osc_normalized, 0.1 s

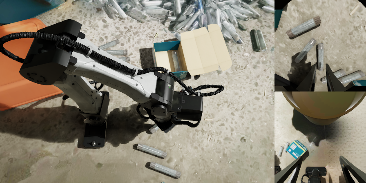R 277 -273 307, 44 0 -90, 1 -100 0, 94. L 226 221 60, 14 11 -98, 65 -76 0, 24. Camera 145 1 750, -1 42 -91, 100 3 0

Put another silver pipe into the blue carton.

[0.000, 0.000, 0.000, 0.000, 0.000, 0.000, -1.00, 0.001, 0.001, -0.019, 0.005, -0.009, 0.000, 0.48]
